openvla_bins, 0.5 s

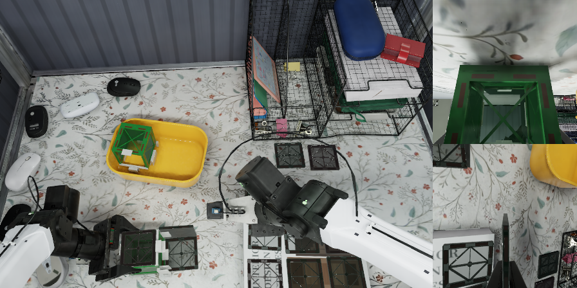R 73 136 773, -27 15 95, -3 -99 15, 6. L -175 235 792, 73 30 61, -6 -87 50, 77. Camera 864, -1 -49 -87

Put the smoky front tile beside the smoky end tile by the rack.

150 93 164 166 127 130 0 128 128 128 128 128 128 101
